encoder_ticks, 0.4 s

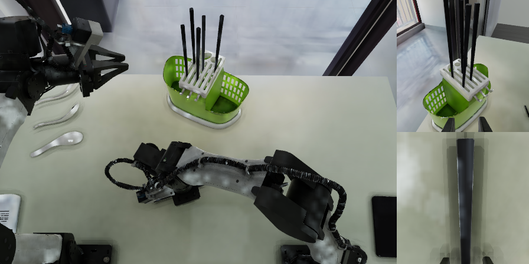R joints 64 122 86 -56 2 -45, 176 34 16, 3 -4 -100, 95 32 1, 28. L joints 0 85 75 -26 64 33, 370 160 316, 36 -90 -26, -93 -37 0, 20. Camera -21 2 840, 41 -1 -91, 0 -100 1
2778,3435,3028,1411,2076,1541,28,2050,3019,2902,1749,2774,2428,20

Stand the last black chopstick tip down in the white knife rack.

2778,3447,3036,1406,2076,1541,28,2050,3019,2902,1751,2774,2428,21
